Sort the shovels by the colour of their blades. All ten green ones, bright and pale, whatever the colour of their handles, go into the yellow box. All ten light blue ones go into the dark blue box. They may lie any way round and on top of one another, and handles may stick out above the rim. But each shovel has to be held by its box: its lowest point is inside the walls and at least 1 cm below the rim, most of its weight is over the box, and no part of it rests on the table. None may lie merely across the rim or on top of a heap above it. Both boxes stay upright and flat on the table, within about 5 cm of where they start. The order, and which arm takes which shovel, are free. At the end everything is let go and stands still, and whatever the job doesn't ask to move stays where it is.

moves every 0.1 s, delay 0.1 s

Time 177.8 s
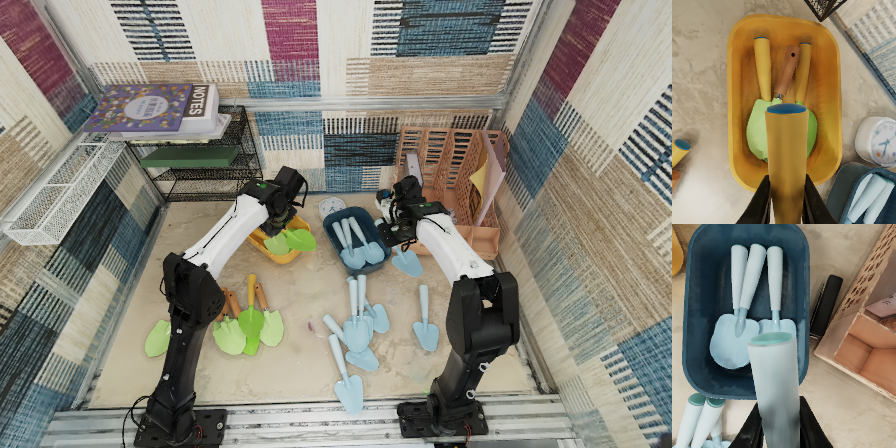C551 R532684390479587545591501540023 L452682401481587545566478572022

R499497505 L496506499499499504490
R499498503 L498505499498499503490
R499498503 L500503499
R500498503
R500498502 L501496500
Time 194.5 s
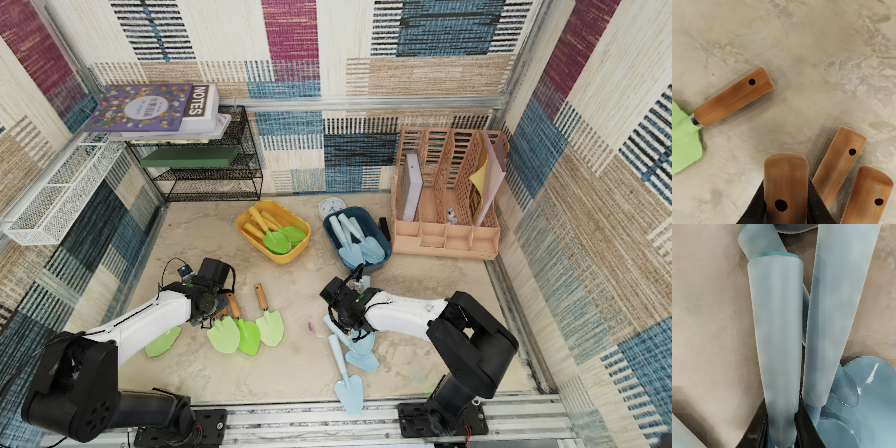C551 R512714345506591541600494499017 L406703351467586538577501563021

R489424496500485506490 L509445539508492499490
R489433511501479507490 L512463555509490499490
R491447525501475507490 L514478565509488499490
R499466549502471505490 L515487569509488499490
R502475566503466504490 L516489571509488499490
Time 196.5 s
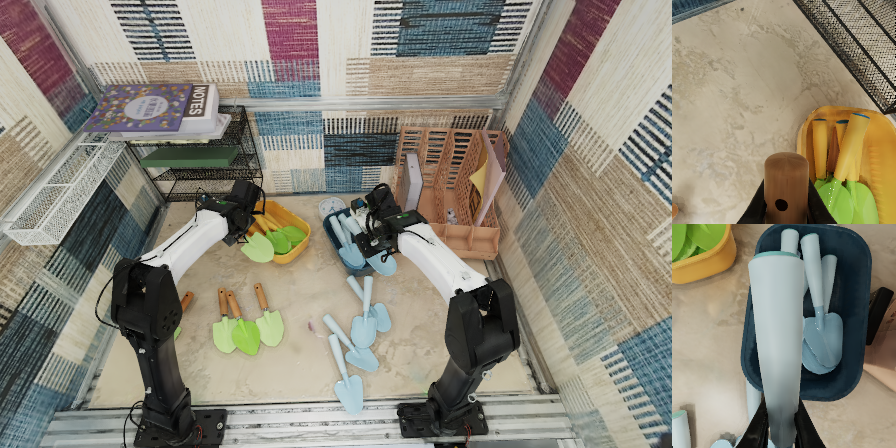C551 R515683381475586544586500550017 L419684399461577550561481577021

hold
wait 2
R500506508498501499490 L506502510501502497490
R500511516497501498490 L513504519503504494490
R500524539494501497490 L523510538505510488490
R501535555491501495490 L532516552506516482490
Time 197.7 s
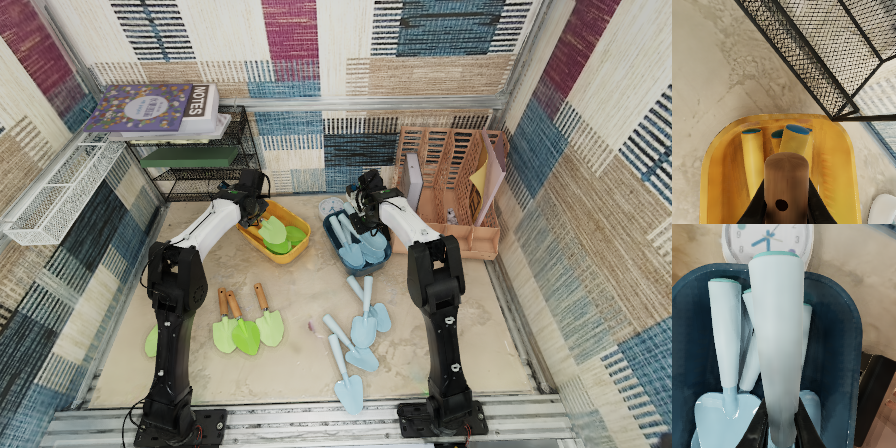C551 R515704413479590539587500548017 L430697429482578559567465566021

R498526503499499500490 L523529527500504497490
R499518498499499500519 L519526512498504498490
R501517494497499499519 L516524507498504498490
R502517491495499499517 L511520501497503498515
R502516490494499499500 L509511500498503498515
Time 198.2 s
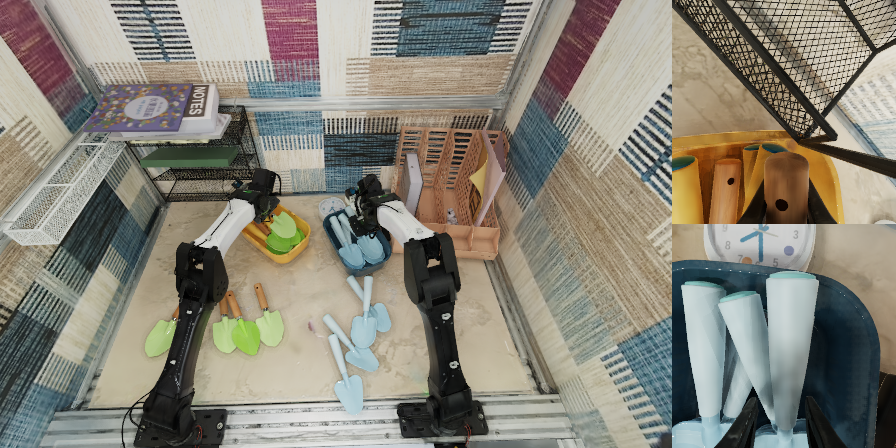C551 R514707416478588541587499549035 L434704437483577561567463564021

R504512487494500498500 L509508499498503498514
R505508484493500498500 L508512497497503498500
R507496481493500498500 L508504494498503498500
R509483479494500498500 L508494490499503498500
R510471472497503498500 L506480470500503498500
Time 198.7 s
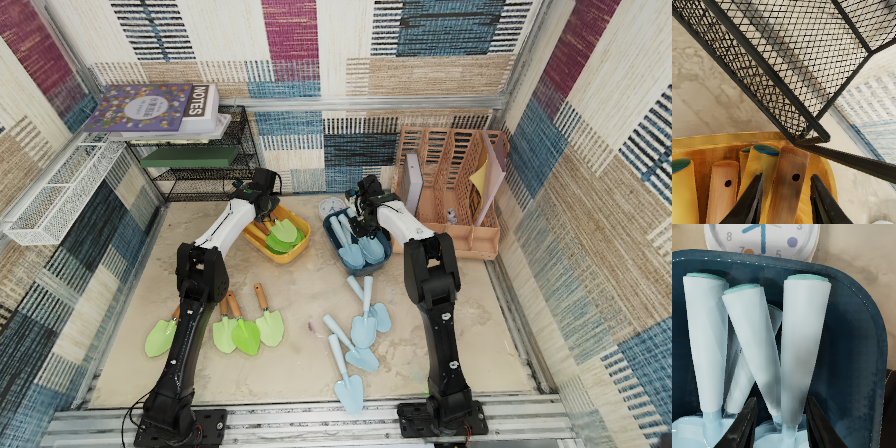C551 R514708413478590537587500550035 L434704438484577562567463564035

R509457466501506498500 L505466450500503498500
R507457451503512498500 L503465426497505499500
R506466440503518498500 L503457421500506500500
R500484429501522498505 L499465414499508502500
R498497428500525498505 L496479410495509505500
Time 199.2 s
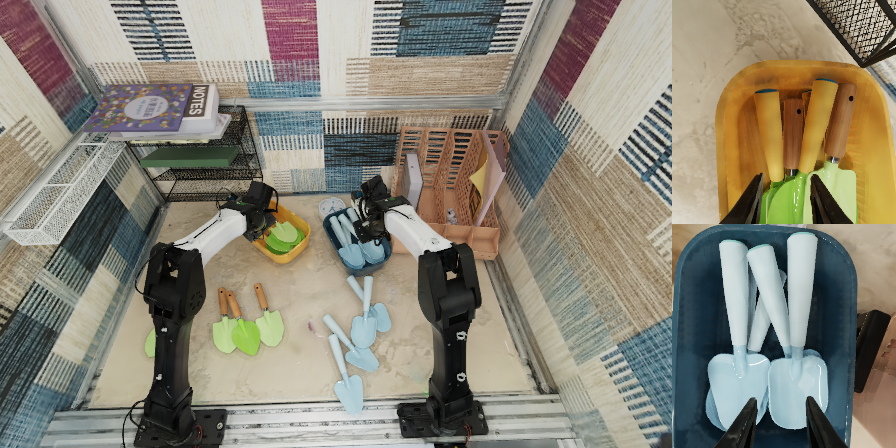C551 R517696399483590541591498542036 L433700410483583553571473565035

R501503428500528498505 L493491408491511508507
R504503430500530498500 L491497406489511510507
R506500431501531499505 L489498403487512512507
R506499431502530499500 L487498401487512512500
R507501434501527499500 L486498404488510511500
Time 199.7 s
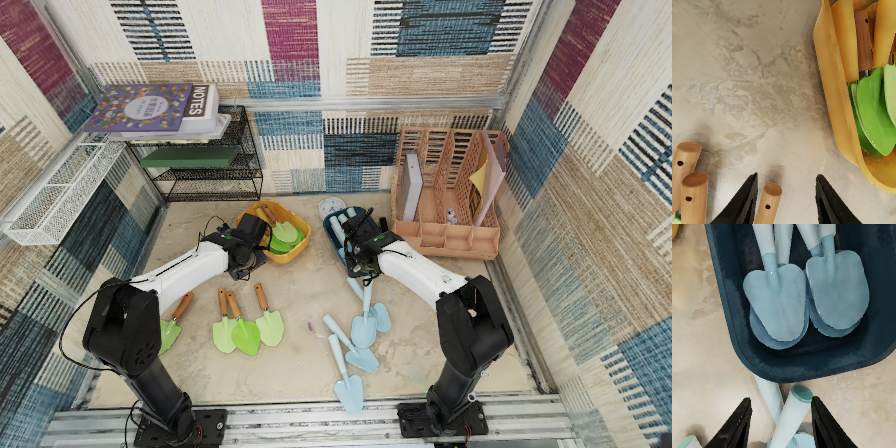C551 R513697370494590542599498517044 L432698373482588543582489557043

R508504439500524499500 L485500406489509510500
R510505455499519499500 L488501427493506507500
R511505467499515499500 L491501446497503504500
R513504480500511498500 L492501471
R514503486500507496500 L492502484
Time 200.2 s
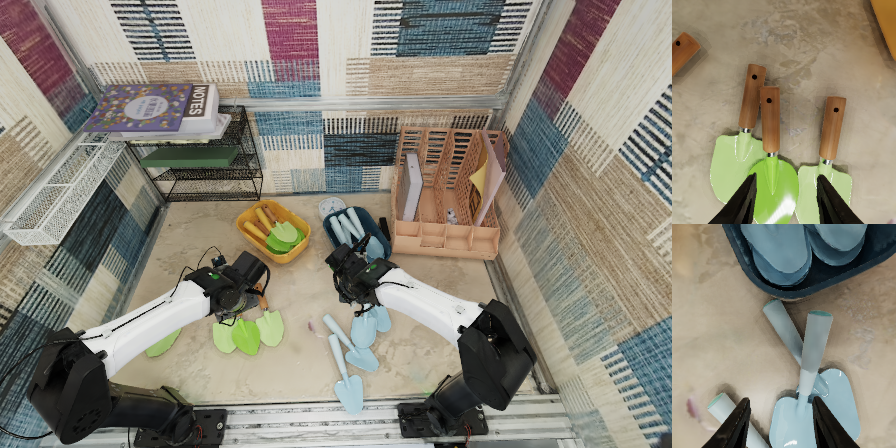C551 R510696353499590543600503497044 L431697344480591537589500546044

R514503489500505495500 L492502491
R514502491500504495500 L492502492
R513503491500503495500 L492502492
R513502491500502495500 L493501493
R511502492500502496500 L495500494
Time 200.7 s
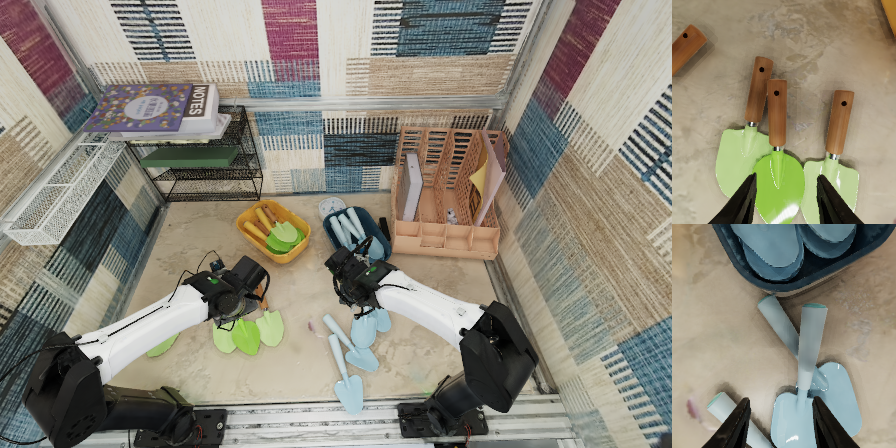C551 R511697352501590543600502494044 L430697342479591537588501547044

R508501495500501497500 L497499497
R504501497 L498500498
R502501499
hold
hold
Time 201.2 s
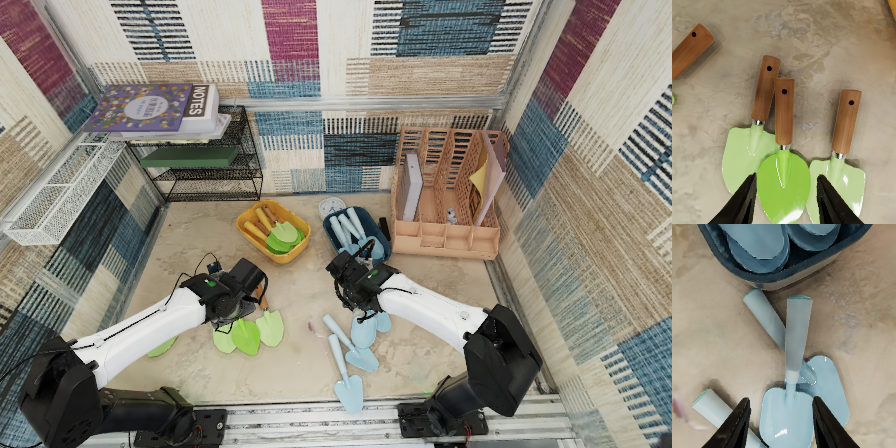C551 R513697350504590543600499493044 L429697341478590537588501548044

hold
R501505510501501502500 L502505509502500498500
R502509520503503504500 L503510517504500496500
R505522527503504504500 L499524525505500497495
R507534531503505503500 L496536530505501497495
R504542524500503501500 L496543526503502499495
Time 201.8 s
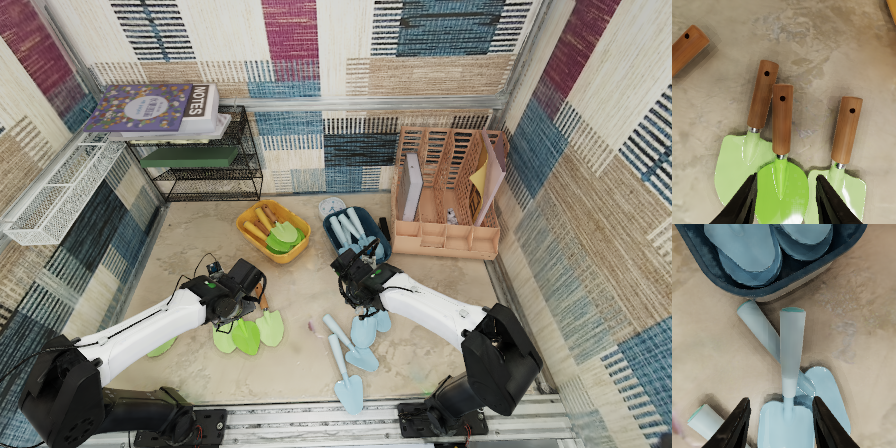C551 R516700354505589545599501488044 L428701344479590539587499549042

R501541516 L498541521502503499500
R497531511500498501500 L503532518502503498500
R496524509500498502500 L504527515502503497500
R496518509499498501486 L504522512501502497500
R498516507498499501486 L503520509500502497500
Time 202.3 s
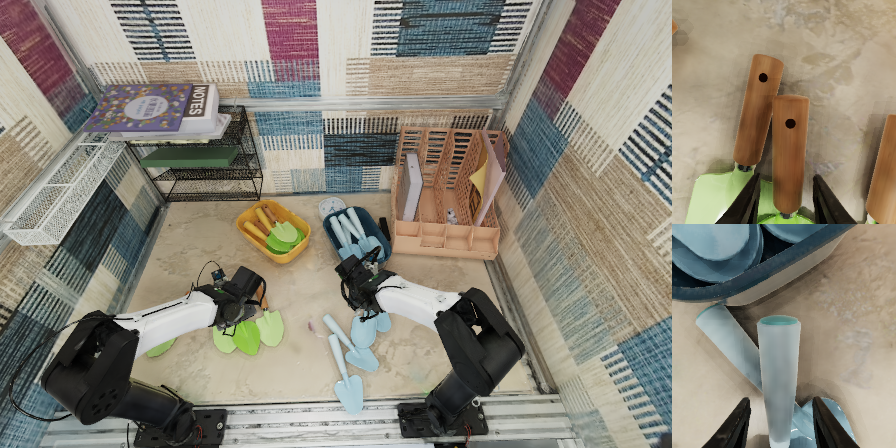C551 R518712357507589544599499486042 L424716347476589538587502549039

R500513504498499500461 L503516508500502497500
R501510501497499500468 L503514507499502497500
R502505498496499499479 L500510502498502498461
R503502495495499499479 L498508498497502499461
R504491492494499498479 L495502492495501500479
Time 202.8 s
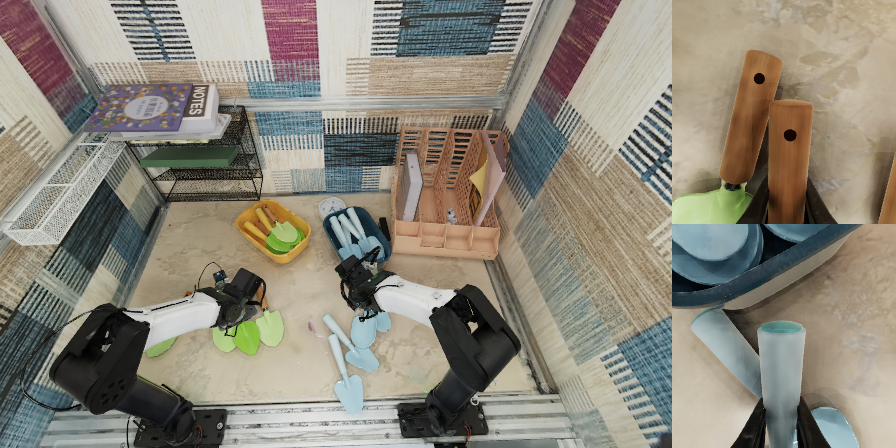C551 R518714358508589544599499486021 L424719349477589539588502548022

R505480489494499498490 L494495488493501501479
R502460490496498499490 L493476486492501502479
R498443495500497501490 L494456488493501502490
R492440502503495503490 L499435503499499501490
R491445505503493504490 L502423514504497501490
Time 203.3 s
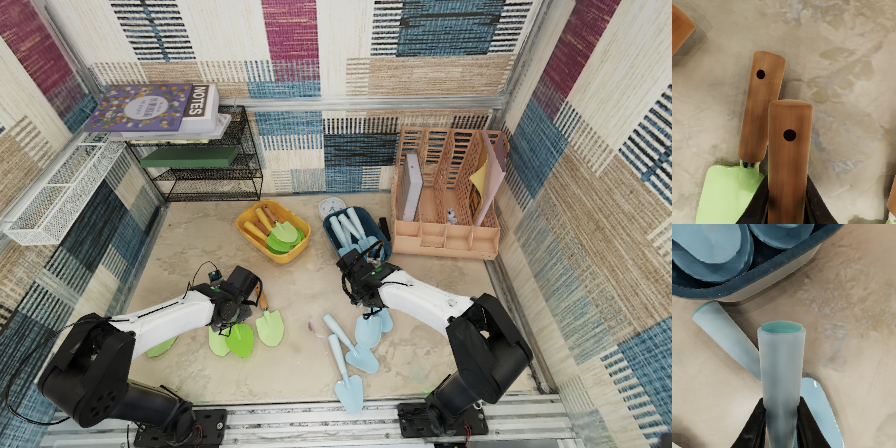C551 R520703355509590542599496486021 L422712346474590534587506548022

R492458519503491503490 L504432534506495501490
R491465532503490502490 L505444550508492502490
R491472549504489502490 L506465567507491503490
R492480561503488501490 L506481576506490504490
R493489559502488500490 L505489577505491504490
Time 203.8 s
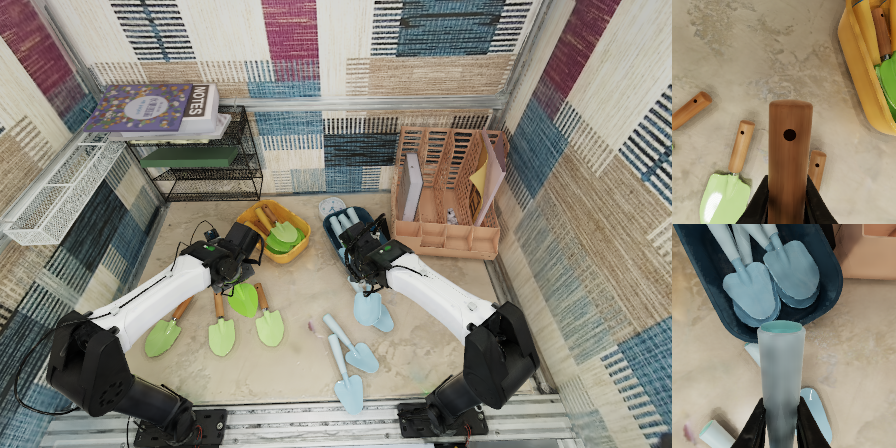C551 R518686365503587549600500494021 L426687364472586543584500554022

R493491555502488500490 L506489575505492503490
R492491542502490501490 L504489559505494501490
R492491533503492502490 L502490545505496500490
R493494521502494502490 L499496523502498501490
R493497514501495502490 L498498513
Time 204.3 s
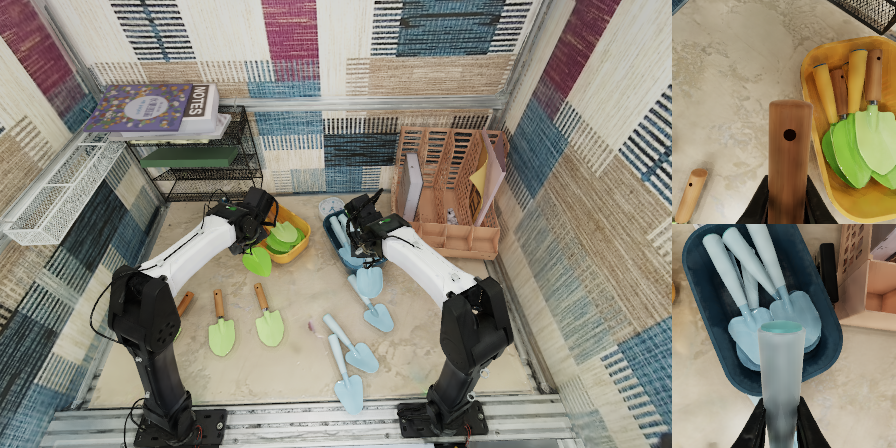C551 R518684380501587550600497501021 L430684388467583546580499560022

R493497512501496502490 L498501508
R494498512501497503490 L498501507
R494498511501498503490 L498500508
R494498511501498503490 L498500509
R495499510501498502490 L499500508
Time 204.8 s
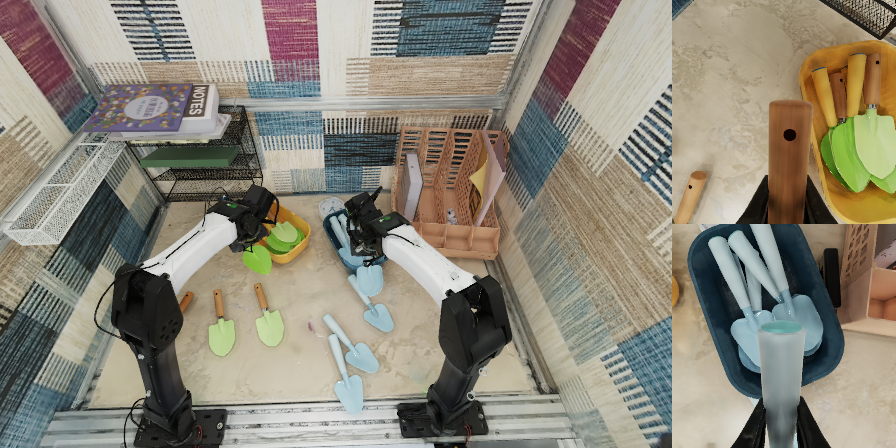C551 R517683382500587550600498504021 L429684390466583545580499560022

R497499507 L499500505
R498499504 L499500503
R499498502
R499498501
hold
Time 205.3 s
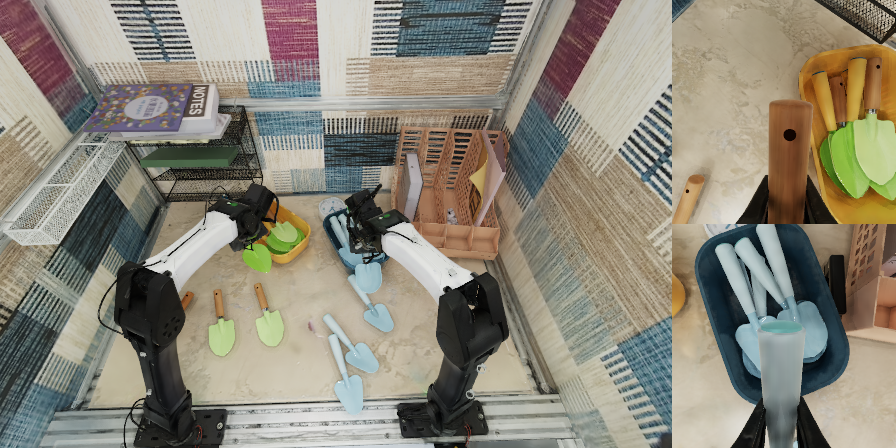C551 R516683384498586550600499506021 L429684391466582545579500561022

hold
hold
hold
hold
hold
hold
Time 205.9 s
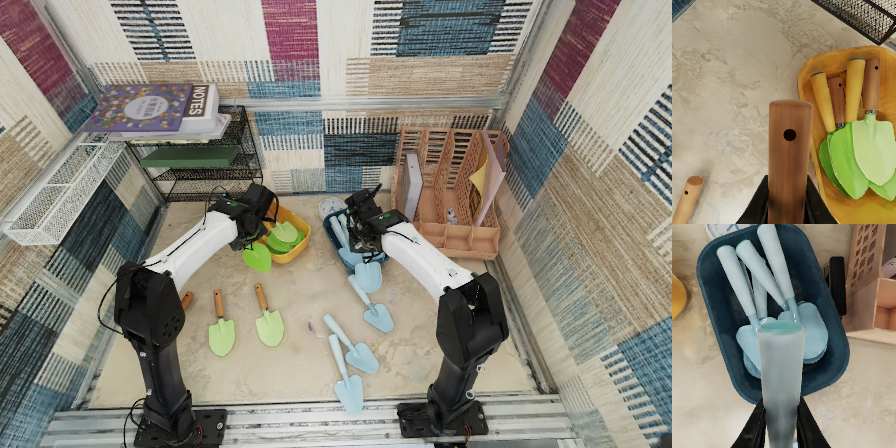C551 R516683384498586550600499506021 L429684391466582546579499561022

hold
R494505506498497501490 L503506507499499496490
R487510513495493502490 L505512514498498493490
R476519535491482501490 L506525534496492485490
R470527551487472499490 L507536549494487478490
R467535564491474498490 L506548557494486481490
R467540565494479497490 L505556553492489488490
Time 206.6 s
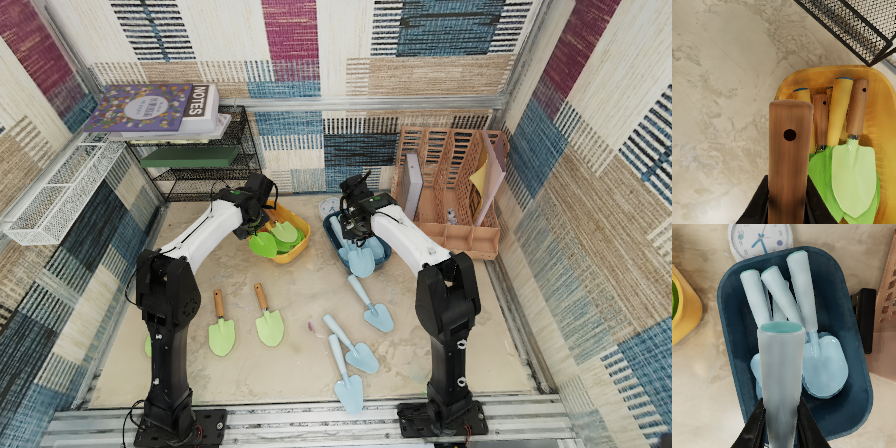C551 R508687400490588546598501520021 L429690406471585544573490567022

R475544543497486498490 L508556532492494495490
R482545526499491499490 L509552516492497499490
R494540503497495499490 L509539497492499499490
R496531498498497499490 L509525495495500498490
R498524495497498499515 L508522490494500498514
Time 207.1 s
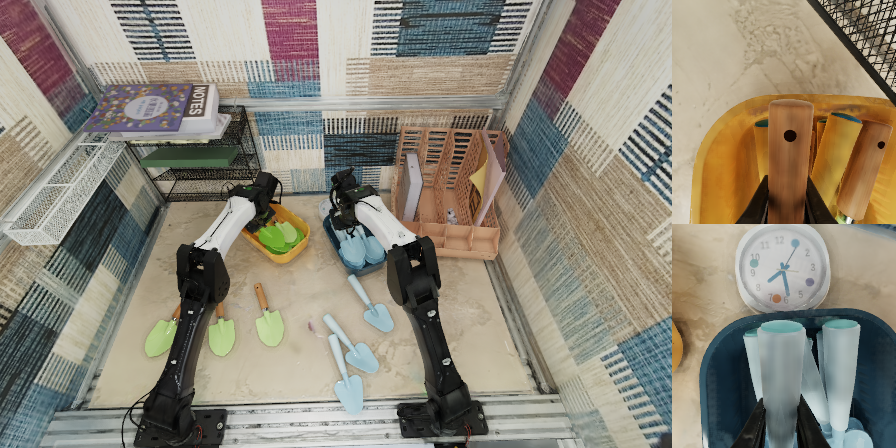C551 R501702416486589543595499532021 L428707422471587539567489574022

R499519494496498499515 L507522489494500498514
R500515494496498499513 L506522487493501498513
R501516493496499499500 L506520487493501498500
R501511490495499499500 L507508485493501498500
R502506488495499499500 L508497483493500498500
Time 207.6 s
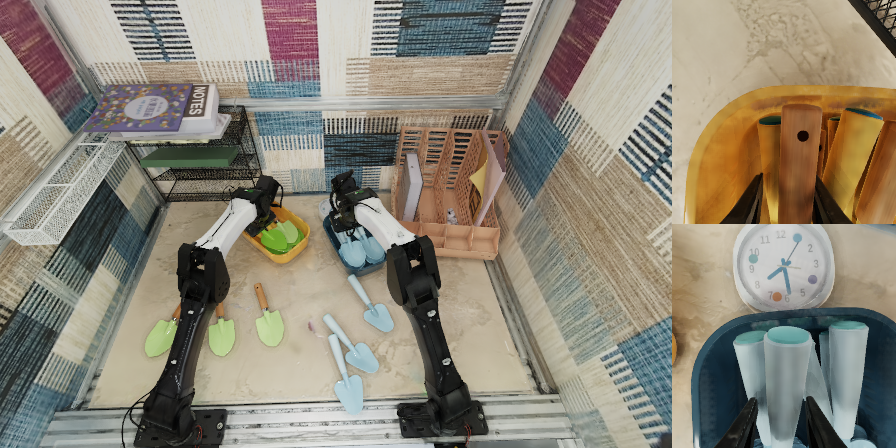C551 R501704417486589543594499533035 L428710421470588537567492574035

R503495482496499499500 L512478482496501497500
R505484477496499500500 L516461482499501496500
R509476461497497500500 L514457468502504496500
R511466448498496501500 L511449455506506495500
R513468435498494501500 L501455434505512496500
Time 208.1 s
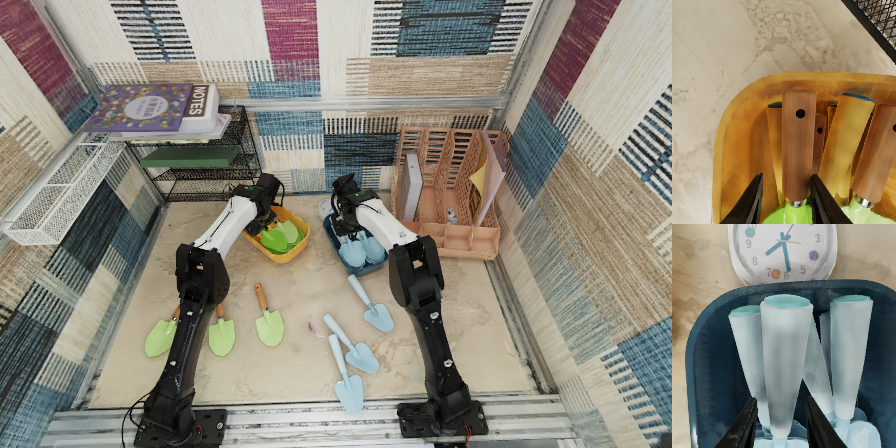C551 R505703407488592538594499533035 L429704411470589533568496573035

R511474433499492501500 L495463431507518496500
R510488429497490500507 L490483424503523499507
R510499427495488499507 L490497422501527501507
R511504427494488498507 L489503422499529502507
R512503427494489498500 L488502420498530502500
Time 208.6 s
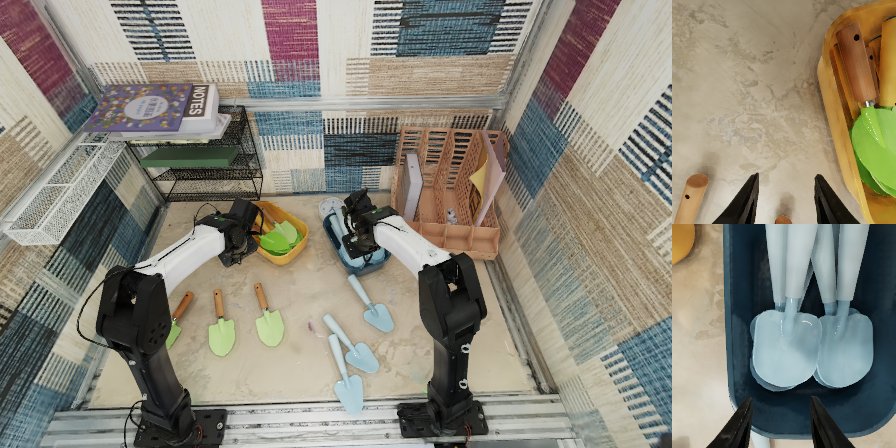C551 R511697384487593533591499541041 L423697381476589539582497557042

R511501432496490499500 L488500424499528501500
R510500437497491500500 L486501426499525501500
R507501452497493500500 L490503443499519500500
R504502465498495500500 L495505459499514500500
R502504477497497500500 L501506477498509499500
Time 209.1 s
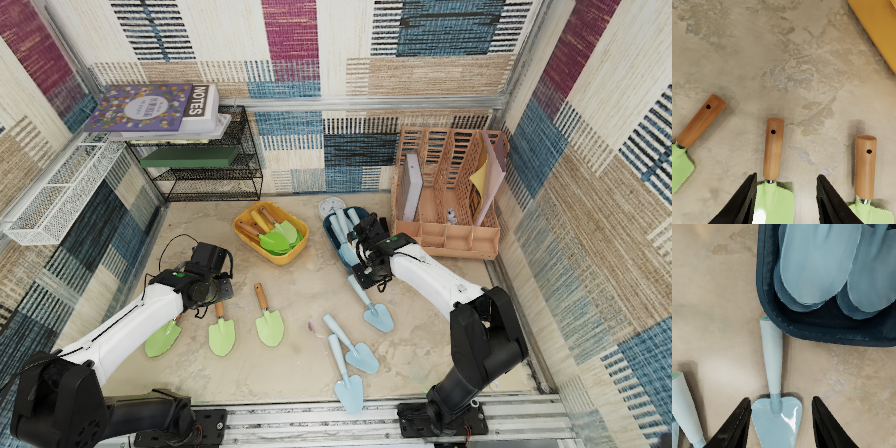C551 R516696362485594530587498549043 L415695352483588545594501533044

R501506481497497500500 L503508485496506499500
R501504486497498500500 L504508489496504498500
R500503487497498500500 L504507490497503498500
R500503487498498500500 L504507490497502497500
R500503487498498500500 L504507490497502497500
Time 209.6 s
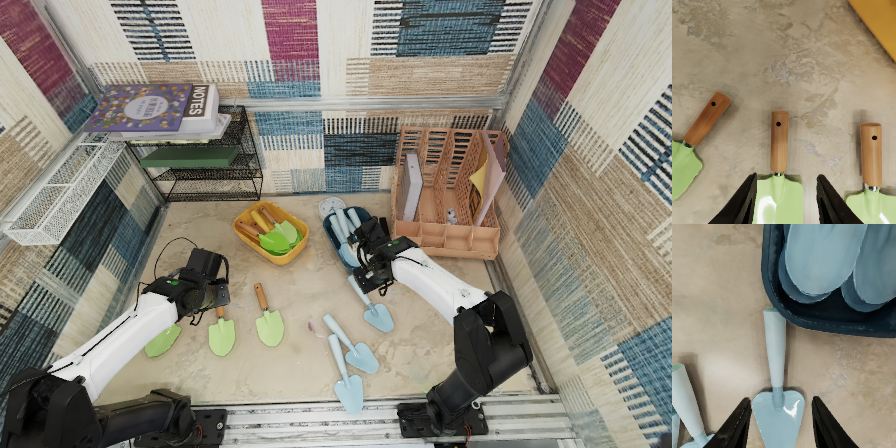C551 R517697360485595529587498550044 L415696350484588546596502528044

R500502488 L503506491497502497500
R500501493 L502504494
R501501496 L501502496
R501502497 L500501498
R501502498
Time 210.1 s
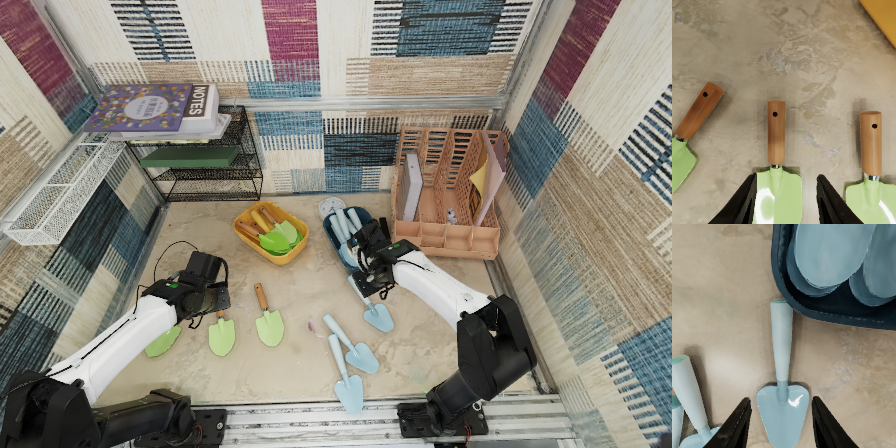C551 R516697358484595528586499551044 L416697348488589544596500526044

hold
hold
hold
R494507511504500503500 L499504507502500500500
R488515521509499505500 L499509513504500498500
R486531525510499506500 L494523519504500498500
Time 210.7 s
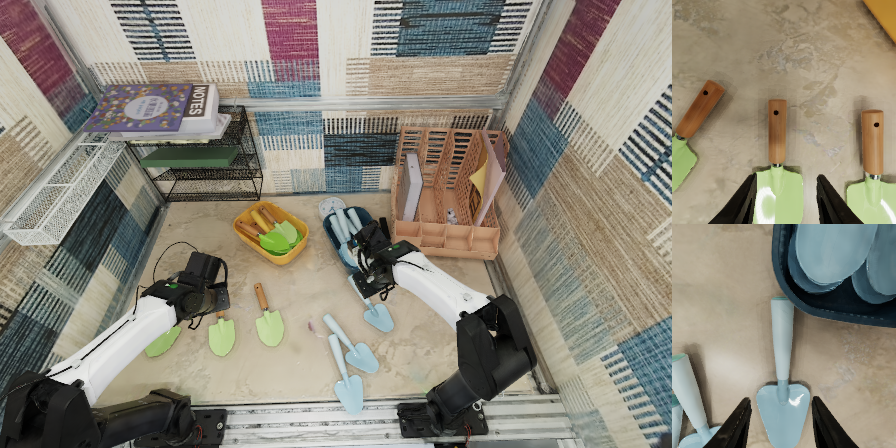C551 R516698358484595528586499551044 L415698348488589543596500527044

R485544527510499506500 L491535523503500498500
R489548522506500504500 L492540521
R492545517503500502500 L496537519503502499500
R494531515503500502500 L500527518504502499500
R495523513503500501500 L502522517504502500500
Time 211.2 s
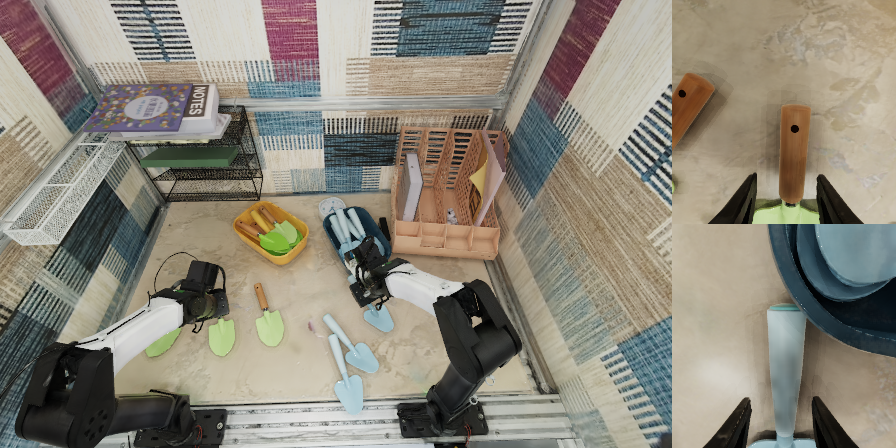C551 R514715360482593531585500552044 L411713350487591540596501528044

R497517511502501501487 L502517515504501500500
R498515508500501500487 L502516511503501500500
R500512506500501500461 L501512509502500500488
R501509503499501499468 L500510508502500500488
R503504500498501499479 L499508504500500500461
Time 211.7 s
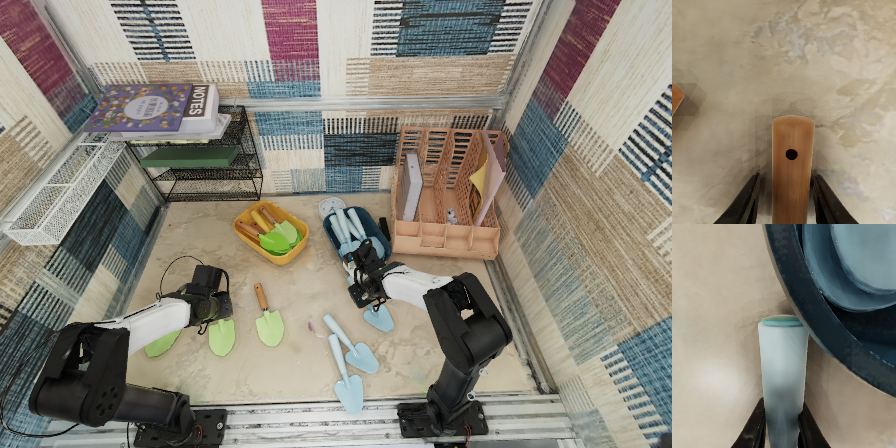C551 R513719362481593532585500553021 L411719352488590541596501527036

R505500497497501498479 L499509499498500500467
R507489492496501498479 L499503493495500500479
R509478488495501498490 L499498488493500501479
R509458488498499500490 L497479486492499502479
R506440492501498502490 L496460485492498502490
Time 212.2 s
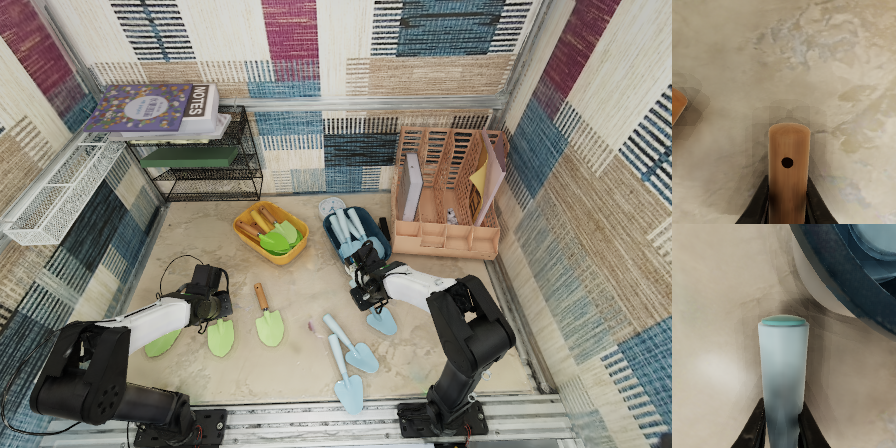C551 R515718358483595527585500553021 L410719352487591540596502527022

R503433497504495505490 L497437499499489501490
R502435498506494506490 L498423512505480500490
R502447508505493506490 L503431532509469498490
R502456517505492505490 L507444546510463497490
R499464539506491505490 L512466559509457495490
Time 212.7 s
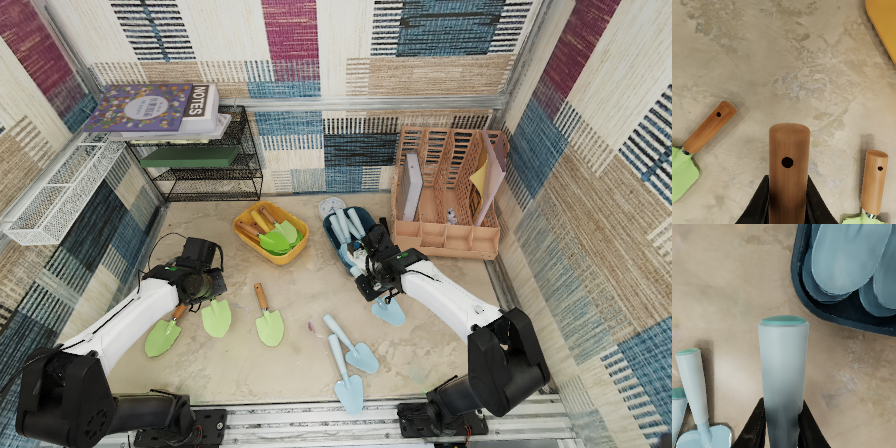C551 R516694357475591532581502559021 L411694358483589543590497543022

R497470554507489506490 L513481566509454494490
R497480559505490504490 L514488567509456494490
R498487556504491503490 L515488566510459494490
R498490542504493502490 L512488553509469495490
R499491531504495501490 L509490540508478496490
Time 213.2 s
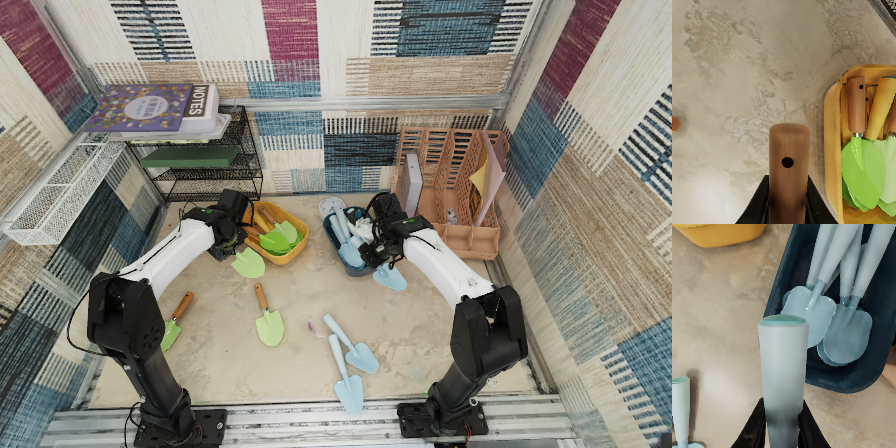C551 R516685375467588535575502566021 L419687387471587540560484578022

R499494519503497501490 L503495517505486499490
R500496513 L500498506502491501490
R500497511 L499500501501495503490
R501498511 L500500502501497503490
R501498511 L501499504501498503490
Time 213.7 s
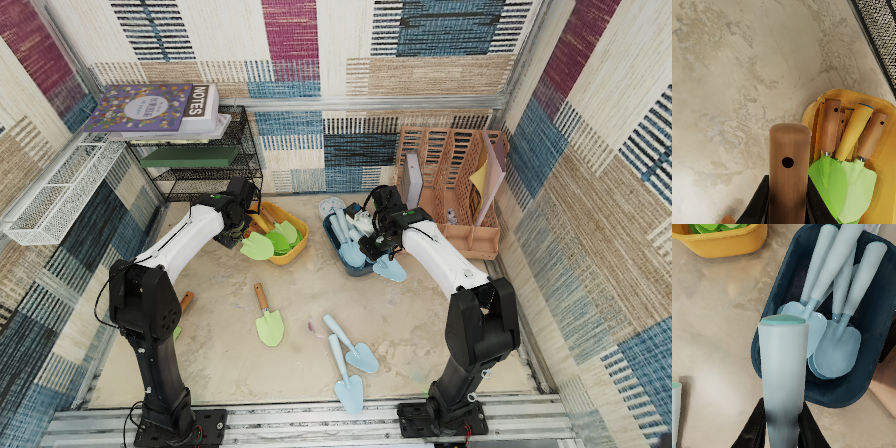C551 R515683379466587536572500569021 L420685393469586540548478585022

R501498511 L502499504501498503490
R500498510 L502500504
R499498506 L500500503
R499498504
R499498502
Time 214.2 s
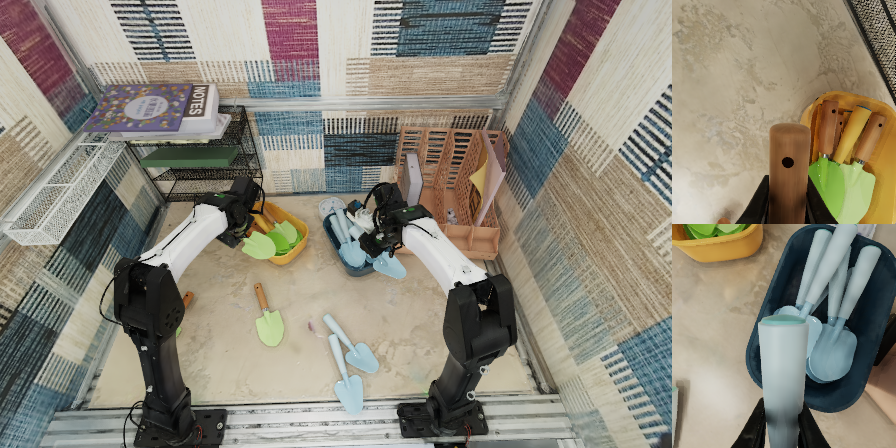C551 R515683381465587536573501569021 L421685394466585540547479586022

R500499502
R500499502
hold
hold
hold
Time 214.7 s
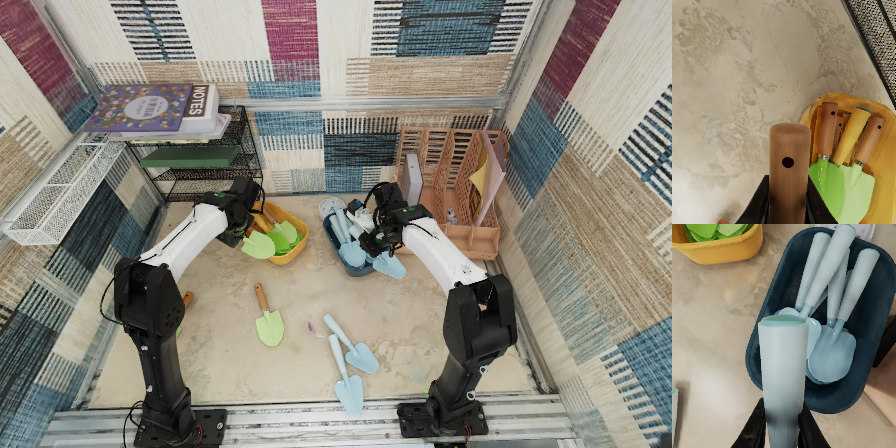C551 R515683382465586536573500569021 L420684394466585540547479586022

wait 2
R502506509498503498490 L505504511502500497490
R503511517496506496490 L509507523505500495490
R501521540492514493490 L515518546509498491490
R501531556487522490490 L521527564512497486490
R497537572489521492490 L523539572511496487490
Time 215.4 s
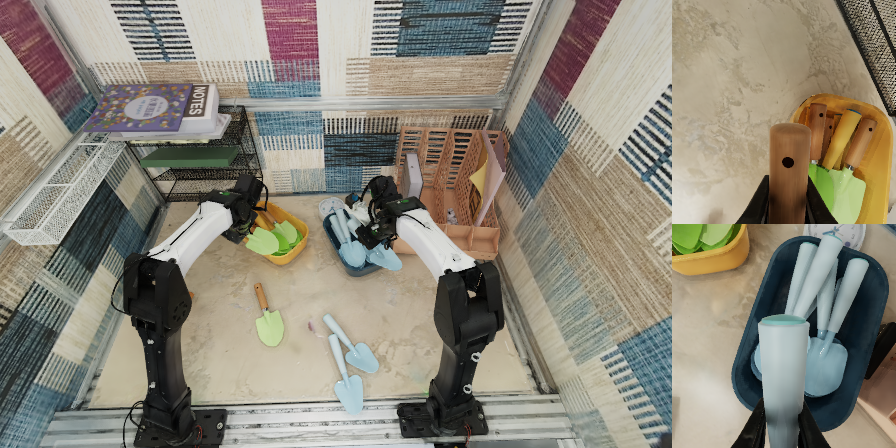C551 R514685392469588536576500565021 L423688402467584543546475585022

R495540575492518495490 L523547571508497490490
R498543554495512497490 L521545554506498493490
R500541537498508498490 L519540538504499494490
R506536512497505498490 L515528520503500495490
R505527505498504498490 L513516516503500496490
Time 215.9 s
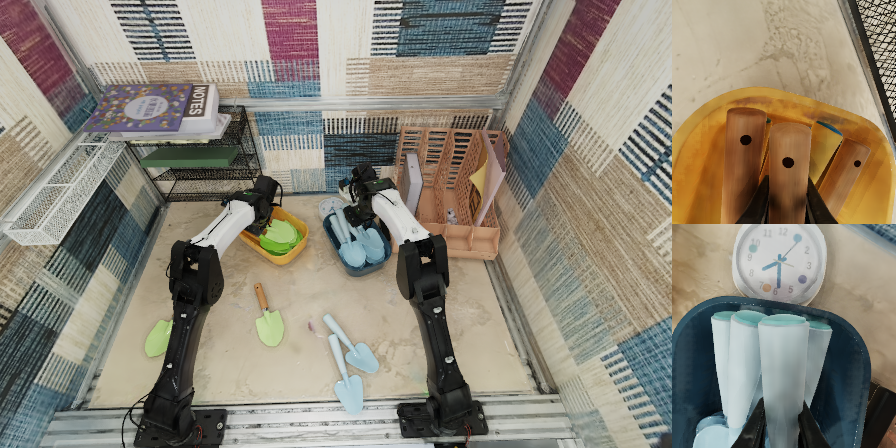C551 R510703419477591535585501553021 L429708424471584547540466585022

R504516500499503498515 L509511510502501496514
R504513497498503498515 L508512505501501497514
R505513493496503497514 L506513500499501498513
R505512492496502497500 L506511499
R506505491496502497500 L506504493498501498500
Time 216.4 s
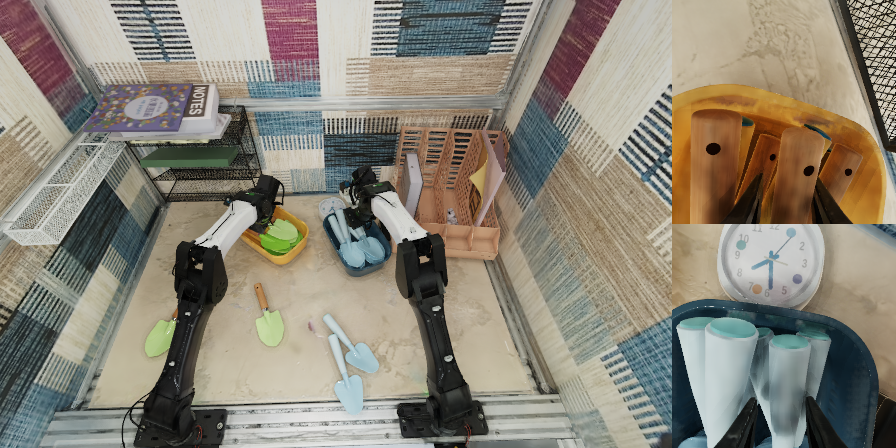C551 R510704420477590537585501552035 L430708427472583549539463584035

R507498489496502497500 L507496489497501498500
R507484480497502497500 L509477482500502497500
R506470472500502498500 L510456476503502496500
R501465450501501498500 L497448458504512496500
R495460435504500499500 L485444447506521497500
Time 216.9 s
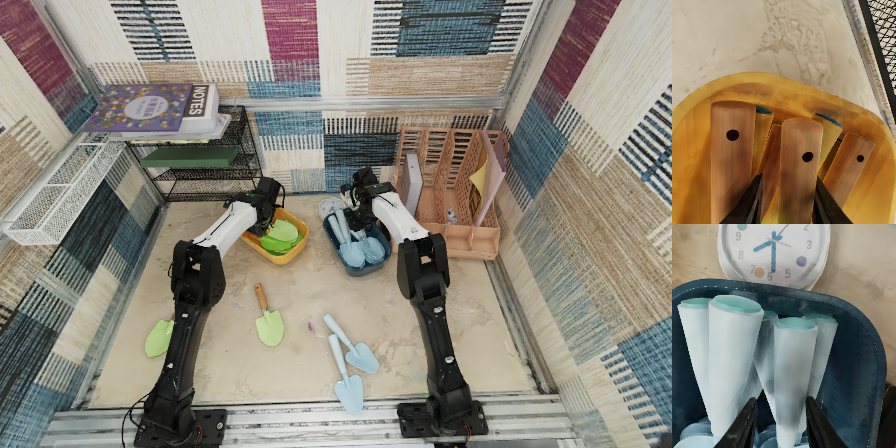C551 R512704415478592533585502552035 L430706421472584547540466585035

R487467424505498500500 L469460433502535501500
R481478421505496500500 L460474436501545504500
R482492420504496499505 L458489438498553507506
R486500420502497498505 L463498436496558509506
R489502421502498498505 L469499436495562509506
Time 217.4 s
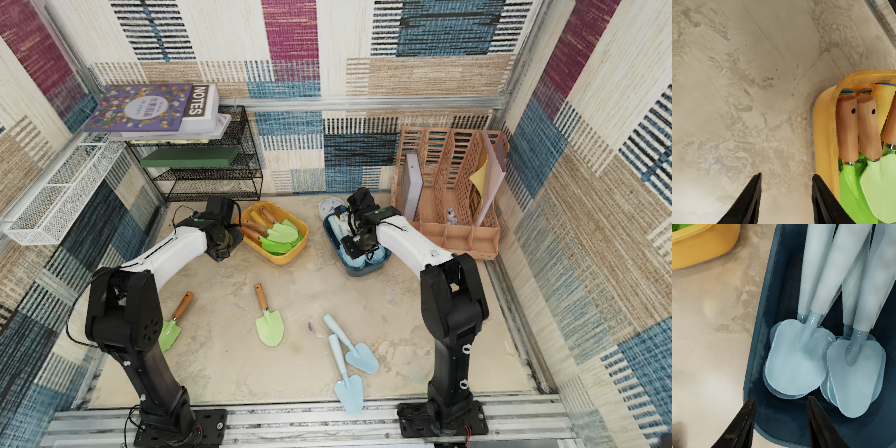C551 R507696383475591532581501558038 L413697389487587547570475567039

R490499421502498498500 L472498434495564508500
R492499421502498499505 L470498431496565508500
R493500421502499498500 L468501425495565508500
R494502424501500498500 L468503423496561509500
R495504427501501498500 L468503425497558509500
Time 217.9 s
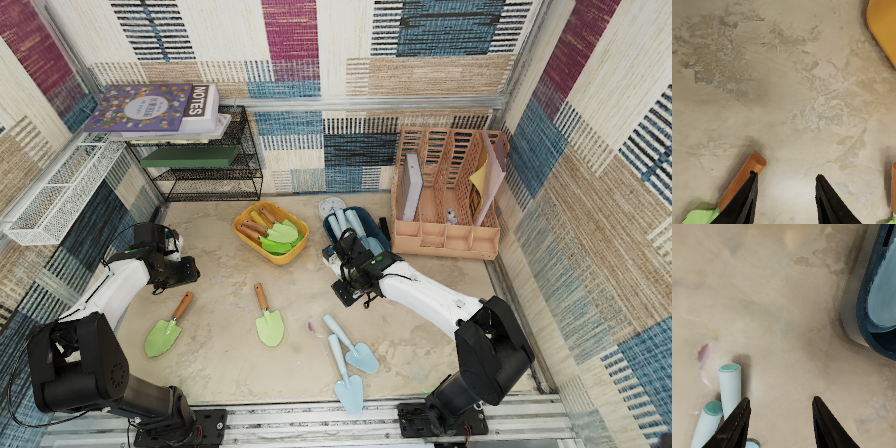C551 R500696350473591531575500566044 L391697363504592539599490513042

R499505444500503499500 L477501443500547507500
R504506458499505498500 L485500461502537506500
R508506479499506498500 L501500480504526502500
R511506489500506497500 L511500490504518499500
R513507493500505496500 L515499496504512497500
